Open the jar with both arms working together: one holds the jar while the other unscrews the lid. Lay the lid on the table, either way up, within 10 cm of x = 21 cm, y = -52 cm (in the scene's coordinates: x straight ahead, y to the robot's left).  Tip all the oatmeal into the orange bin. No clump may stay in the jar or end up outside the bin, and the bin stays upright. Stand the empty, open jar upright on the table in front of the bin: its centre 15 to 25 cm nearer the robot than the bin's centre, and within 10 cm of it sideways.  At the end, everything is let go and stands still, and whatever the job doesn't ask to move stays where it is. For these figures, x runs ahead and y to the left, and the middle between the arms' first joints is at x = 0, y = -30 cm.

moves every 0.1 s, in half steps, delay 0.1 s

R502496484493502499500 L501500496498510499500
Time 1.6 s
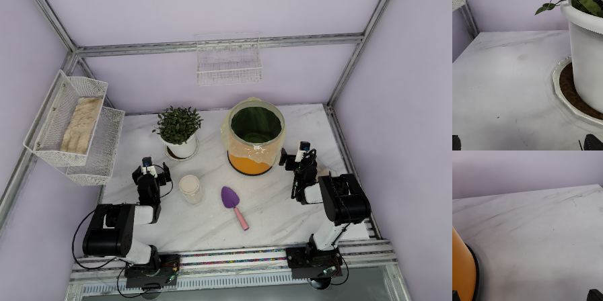C559 R570723385500528596600508498095 L415720367476531592597511522096

R508492468487506500500 L501498493496518499500
R509484443477508500500 L506498487492534497500
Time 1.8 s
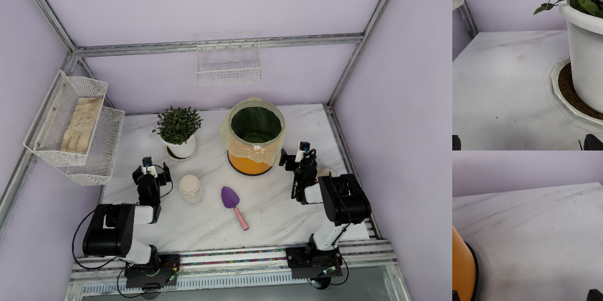C559 R570723384500530595600508498095 L415720367478531592597510520096

R511474427473514499500 L510494480492544497500
R506480415464516500500 L523498474491554495500
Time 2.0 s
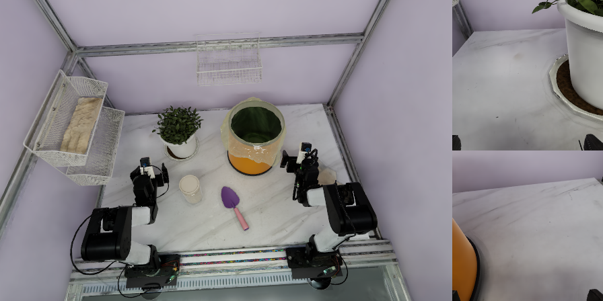C559 R571720381502533595600508496095 L414719367483532593598509515096

R497498406456516498500 L535506469490560497500
R491514401447518499500 L544512463490564497500
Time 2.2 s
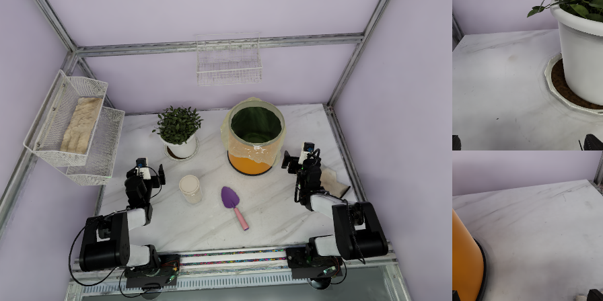C559 R571714375504536593599508493095 L413718365493533594600508505096

R489516400444520500500 L549512460491566495500
R483502405449522500500 L553510455493566492500
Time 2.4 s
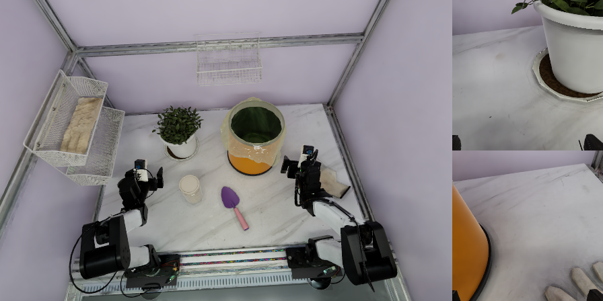C559 R568714368505546589599507490095 L414718363505535593599507492096

R482492407453524499500 L557506453496566492500
R492498425463522499500 L550500463499552494500
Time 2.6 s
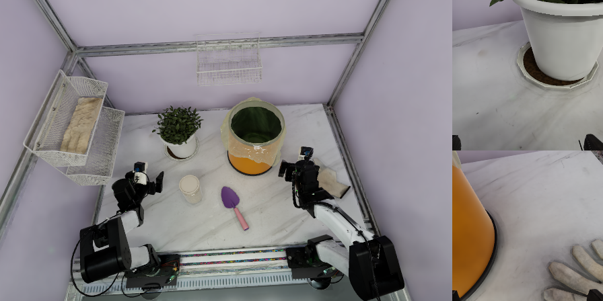C559 R565713362507555583599507487095 L416720360519537591598504478096

R492496425464522497500 L551496464502550494500
R488490422466524498500 L547490463507550495500
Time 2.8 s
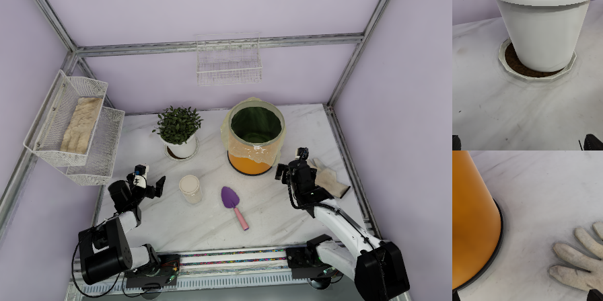C559 R562712357509563577599506484095 L419721357530538588594501467096

R482480435474520497500 L536488467507542495500
R478470437477522500500 L537486466508544493500
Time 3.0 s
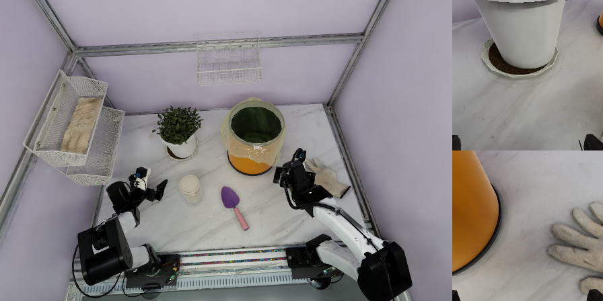C559 R559711352510569572598505481095 L422721354539537584591500458096

R481474434474524497500 L542486462511548493500
R482480442477520497500 L536486467511542493500
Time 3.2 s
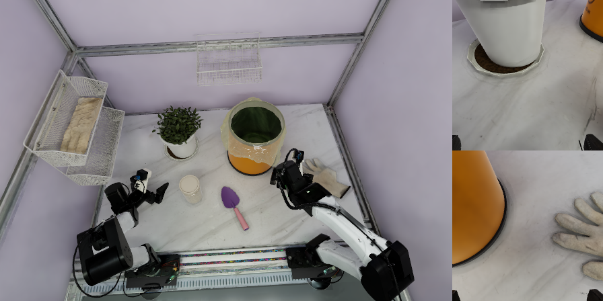C559 R555709348512573568598505478095 L424721352547536581587499450096

R479476443477522497500 L542490459510544490500
R479476440477524497500 L547496453509546489500
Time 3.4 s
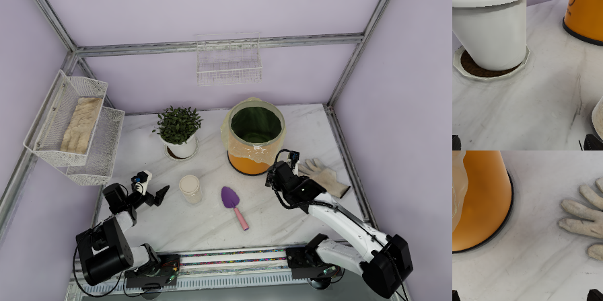C559 R551707345512577563597504476095 L426721349555533577582499442096

R480474448482520496500 L541494458509540489500
R480472448484520498500 L541494454509540489500
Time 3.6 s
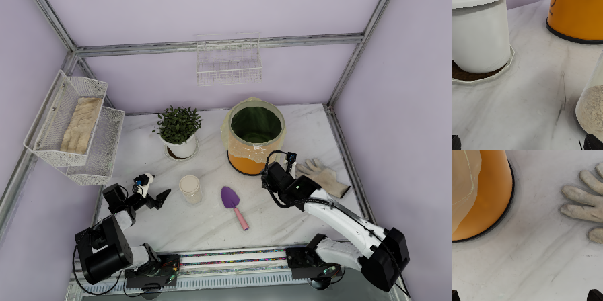C559 R547705341513581558596503473095 L429721346562531572576499435096

R484474449484520495500 L541494454508540486500
R477472454484518495500 L540494452508538486500
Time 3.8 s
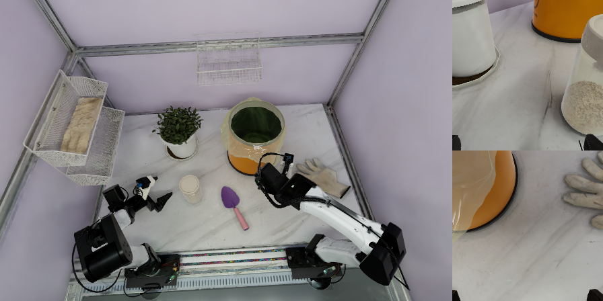C559 R544704338514583554595503470095 L431721343569530566570499428096

R492478465489514494500 L532494462506528487500
R499482469491514495500 L530492462506524487500
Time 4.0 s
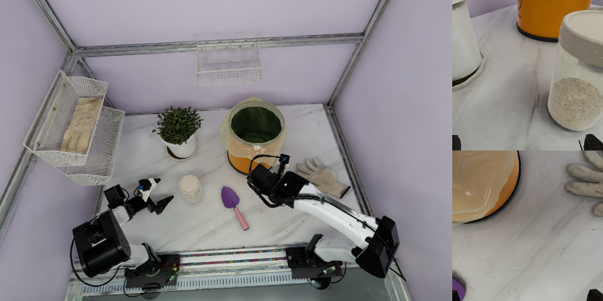C559 R540702335515585551595502468095 L434722341574528561563499423096

R499484472491512495500 L527490465506520487500
R493482474491508495500 L525488471506520487500
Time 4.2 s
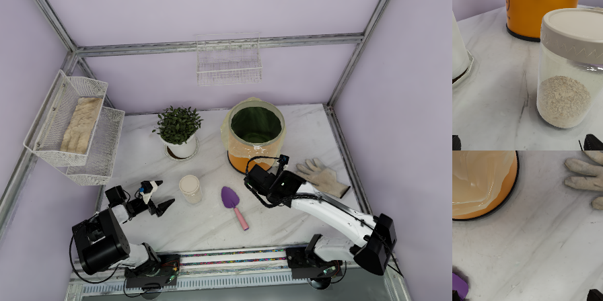C559 R539701333517586549594501465095 L435722339578527557559500419096

R490484477492506497500 L522486472506516487500
R496486476492506497500 L520486475504514485500
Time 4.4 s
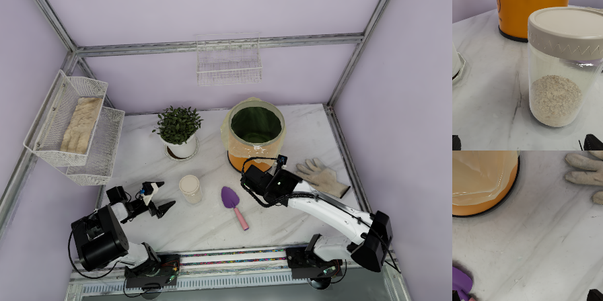C559 R537700333517587547593501464095 L437723337580525554556501417096

R497486478494506495500 L520486478504512485500
R498486480495504496500 L518484481504512485500
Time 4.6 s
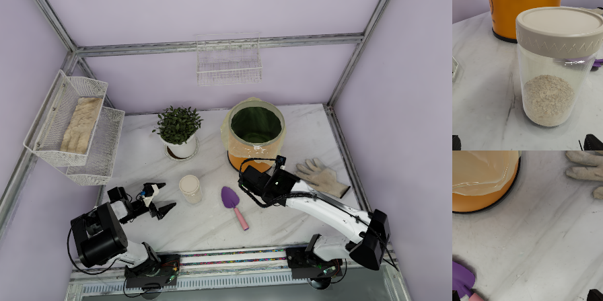C559 R535699331517587546593501463095 L438723336582524551553501415096

R496486482495504496500 L518484481503510487500
R501488483495504496500 L515482484501510486500
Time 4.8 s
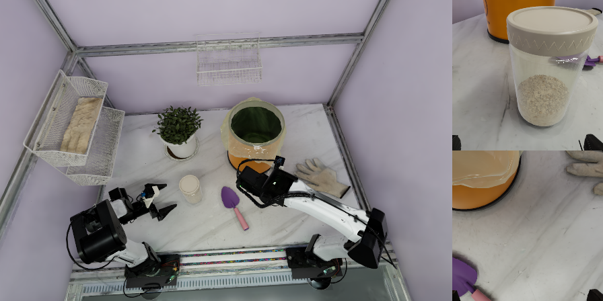C559 R534699330517588545592501462095 L439723335584523550551502414096

R503488487495504496500 L514482486500506487500
R507492488497502495500 L510482490498504486500
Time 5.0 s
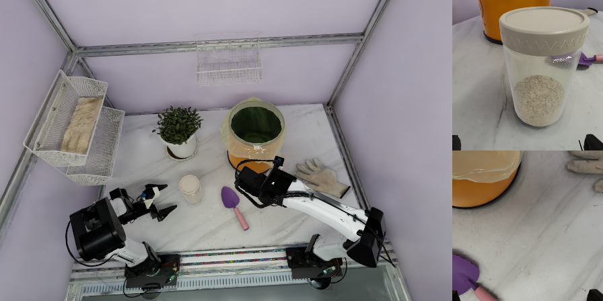C559 R533698330517588544592501461095 L439723334585523548549503413096

R510492490497500495500 L507482491498500486500
R510492490498500493500 L507482495497500488500
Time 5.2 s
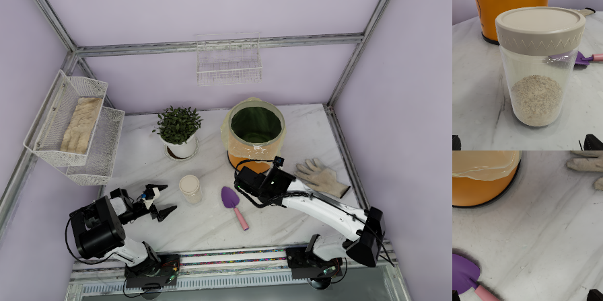C559 R533698330517588543592501461095 L439723333585522547548503412096

R509492492499500494500 L507482495496500486500
R509492492499500494500 L505484497496500489500
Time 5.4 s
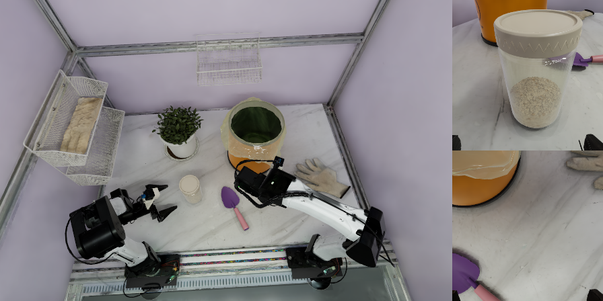C559 R533698329518589543592501461095 L440723333586521547548503412096

R509492495 L502488497496500492500
R507494498 L501494498497500495500
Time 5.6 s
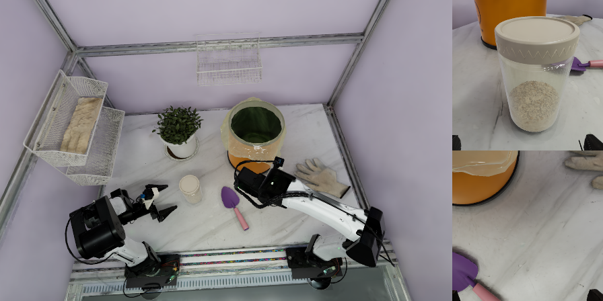C559 R534698329518589542592500461095 L440722333586519547548501412096

R506496499
R504496501
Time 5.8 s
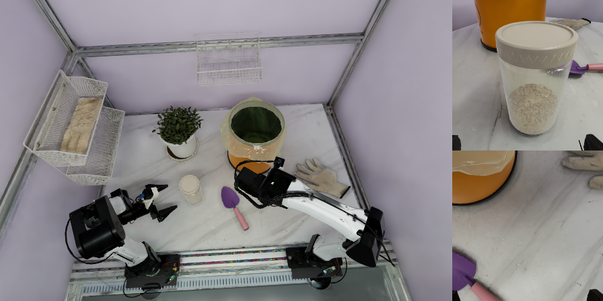C559 R534698328519589542592499461095 L440721333586518547548500412096

R503496502
R500498503
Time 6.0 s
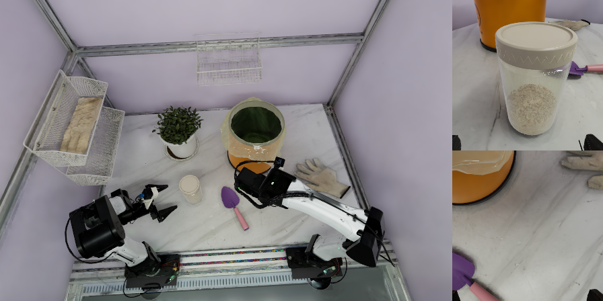C559 R534698328519589542592498461095 L440721333587518547548499412096

R500498503
hold
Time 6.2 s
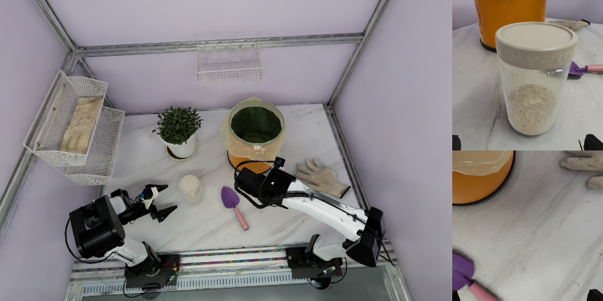C559 R534698328520589542592498461095 L440721333587518547548499412096

hold
L510506503501502498500
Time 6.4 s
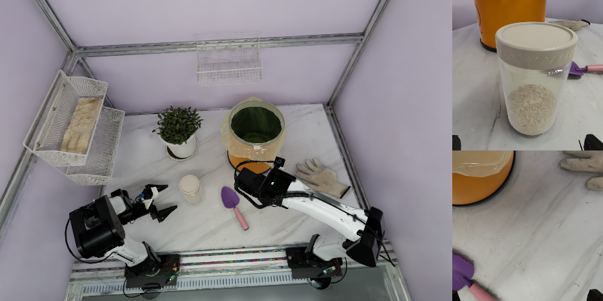C559 R535697328520588542592498461095 L440721333587518547548499412096

L519508508502504497500
L530512511502506494500
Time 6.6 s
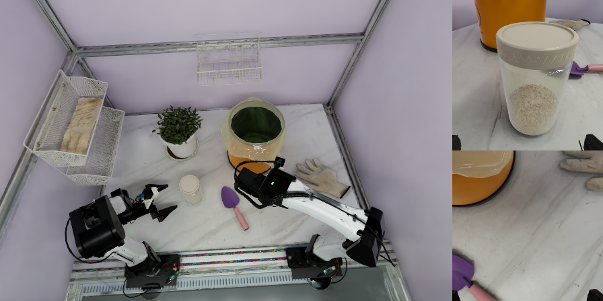C559 R535697328520588543592498461095 L441721333587518546547500412096

L534512512503506492500
L530506516506506492500
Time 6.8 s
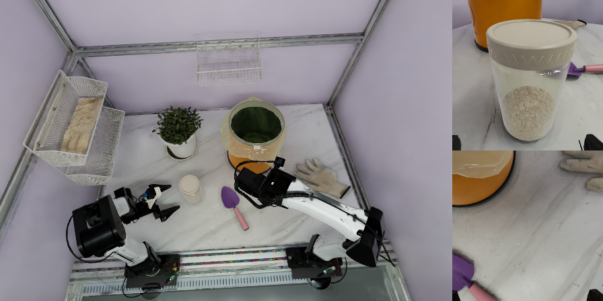C559 R535697328520588543592498461095 L444723333588517544545498411096

L524500521508504493500
L519496525509504495500
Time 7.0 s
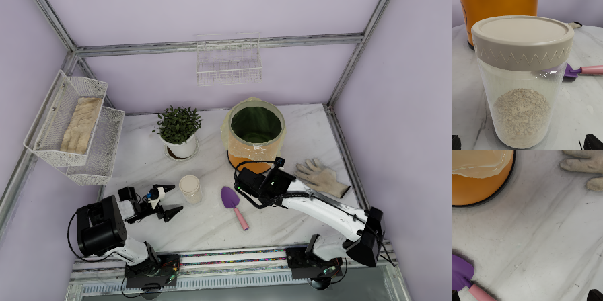C559 R535697328520588543592498461095 L447724333590515542543497410096

L518498522507504495500
L519498518507504495500
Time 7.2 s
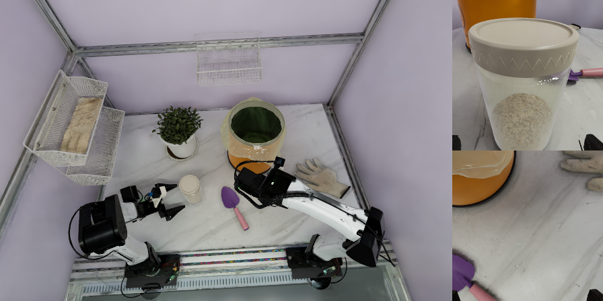C559 R534697328520588543592498461095 L448725334590513541542497409096

L520498516508504496500
L520496516508504496500
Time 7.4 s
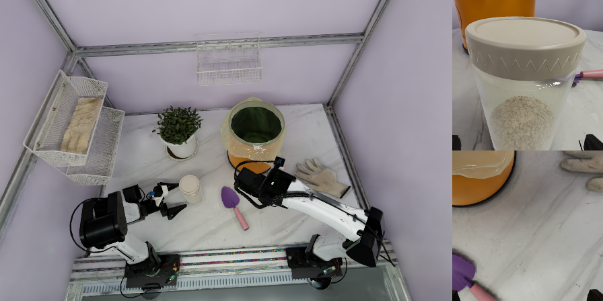C559 R534697329520588543592499461095 L450725335591512539540496408096

L524492519510506497500
L525488520512506497500
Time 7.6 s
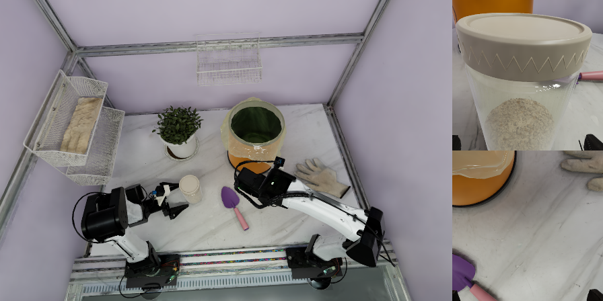C559 R534697329520588543592499461095 L452726336592511538538494408096

L525488517512506497500
L523488513511504499500
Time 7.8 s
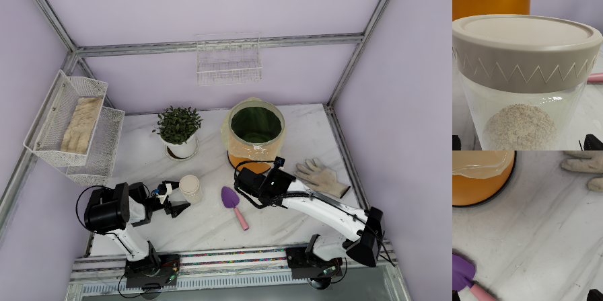C559 R534697329520588543592499461095 L454727337593509535536494407096

L519484512513504500500
L517482511513502500500
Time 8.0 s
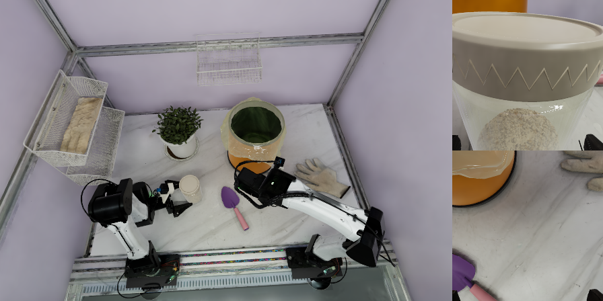C559 R534697329520588543592499461095 L456727338594508533533494406096

L516488512510502500500
L516490512508502499500
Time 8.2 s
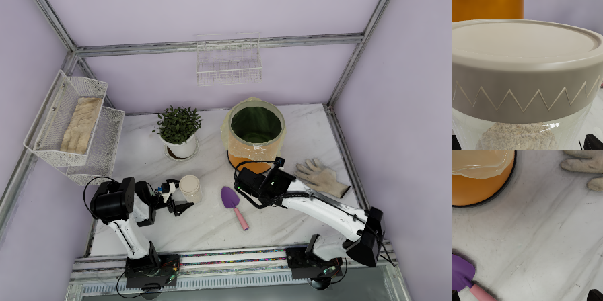C559 R534697329520588543592499461095 L458727338595507531531495405096

L513488516511502499500
L507488513510498500500
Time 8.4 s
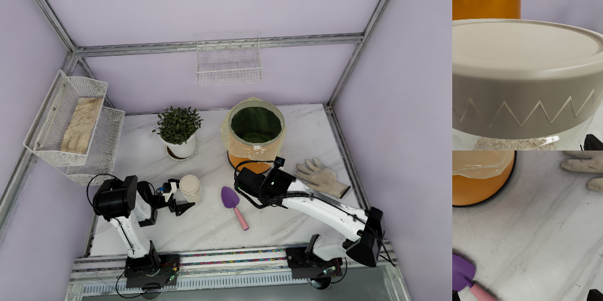C559 R534697329520588543592499461095 L459727338595506529529495405096

L504486511510496500500
L501484508510496503500
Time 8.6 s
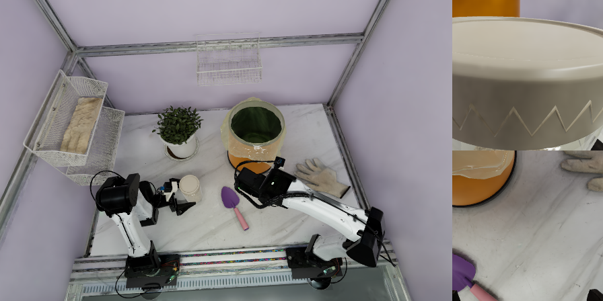C559 R534697329520588543592499461095 L460727339596505528529495404096

L499488507509496502500
L499492507506496502500
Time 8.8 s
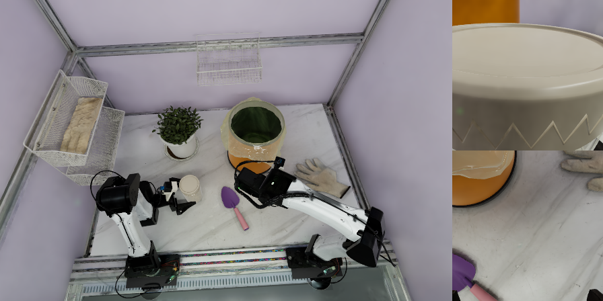C559 R534697329520588543592499461095 L460726339596505528528495404096

L499490507509496502500
L499492507508496503500
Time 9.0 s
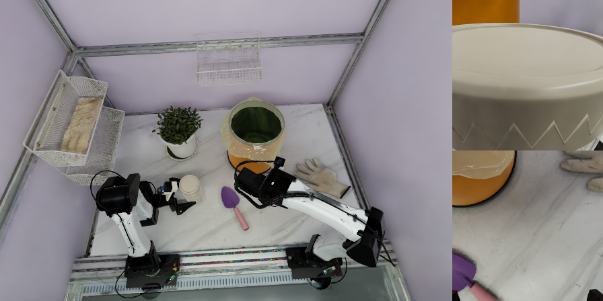C559 R534697329520588543592499461095 L460726339596505528528496404096

L498494506506496502500
L499496504
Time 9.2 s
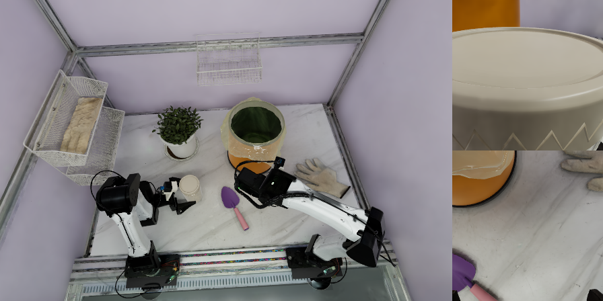C559 R534697329520588543592499461095 L460726339596505529529497404096

hold
hold
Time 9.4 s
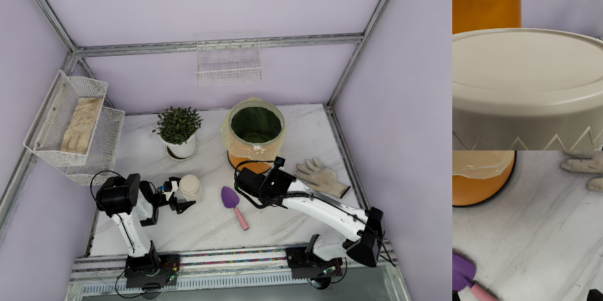C559 R534697329520588543592499461095 L460725340595505530530498405096

hold
hold
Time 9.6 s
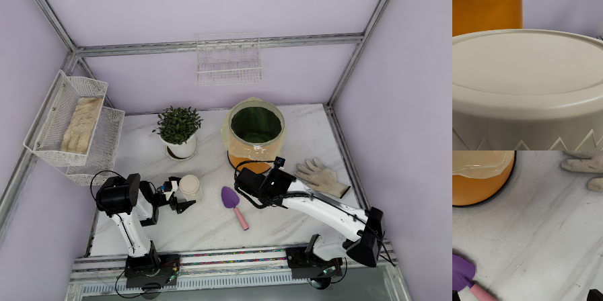C559 R534697328520588543592499461095 L460725340595505530530499405096

hold
hold
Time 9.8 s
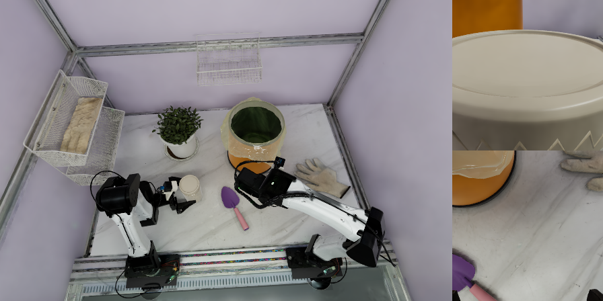C559 R534697328520588543592499461095 L460725340595505530530499405096

hold
R491498498493504505500 L501500498500500500460
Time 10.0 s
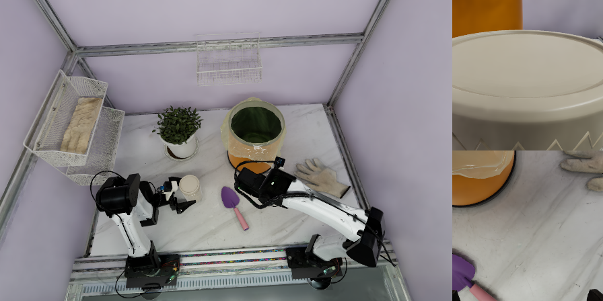C559 R534697328520588543592499461095 L460725340595505530530499405096

R482498496489508511500 L501500498500500500460
R471496492480514520500 L500500500500500500460
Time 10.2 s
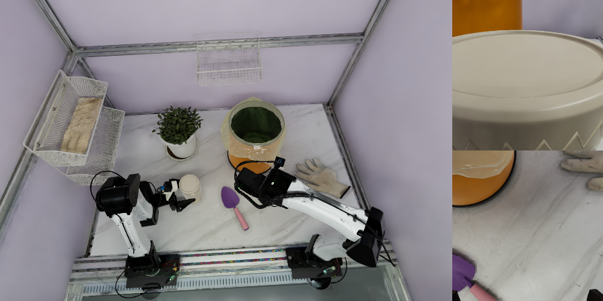C559 R534697328519589542592499460095 L460725340595505530530499405077

R459494491472520526500 L500500500500500500460
R456496488467524530500 L507490495498494509460
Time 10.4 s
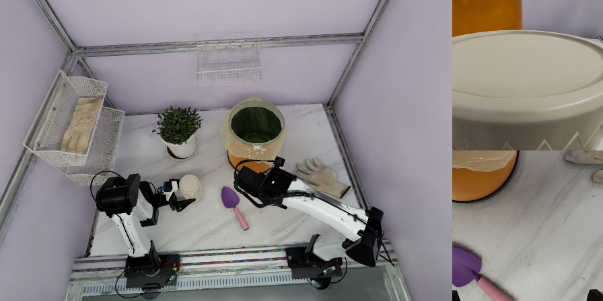C559 R532696328515591539591503458095 L460725340595505530530499405077

R456500485464526530500 L511482489496490515460
R456500481461526530500 L524474479496480525490
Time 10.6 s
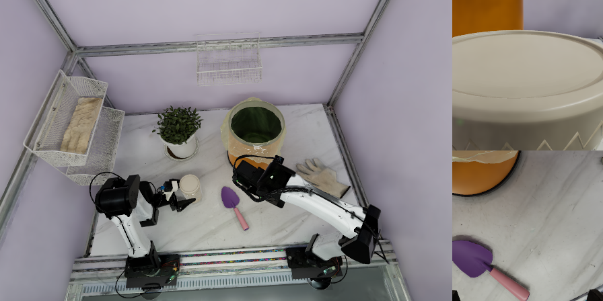C559 R528695328511594533588507453095 L461724339595506531532499405077

R455500480460526532500 L532482472492472532490
R453500479460526532500 L537502466486462534490
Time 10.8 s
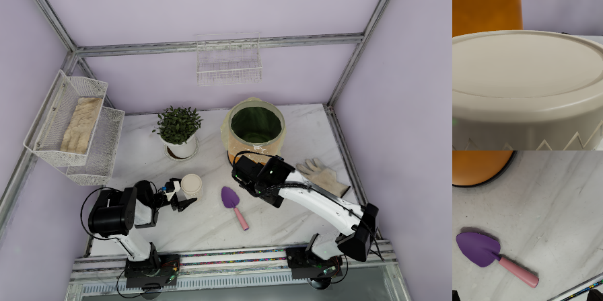C559 R525695327505597525584509447095 L463718337593510535535505406077

R452500480461526533500 L533512470484454536490
R449498480461526533500 L527522478483446535490
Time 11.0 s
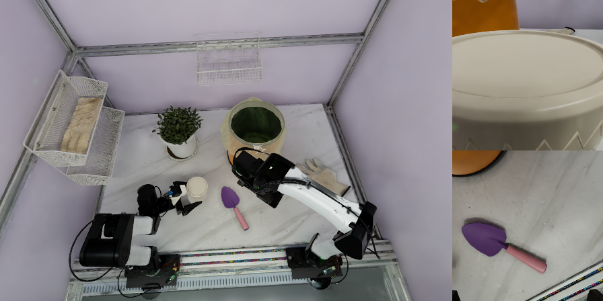C559 R522695326499599517580511441095 L468715333590517540539510409077

R450496483460526535500 L521528483481440534490
R447494484460526535500 L517530488483434535490
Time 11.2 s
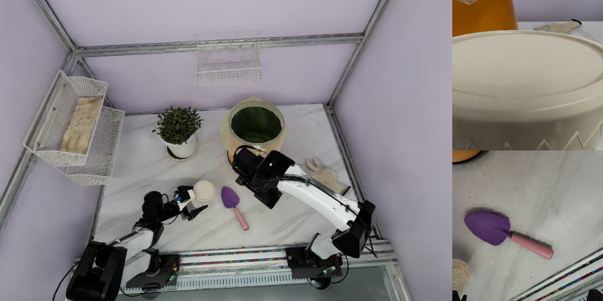C559 R520694324492599509575512435095 L474713328585522547545514412077

R446492485462526536500 L510534490483430535490
R441492487462524536500 L504536495487424536490
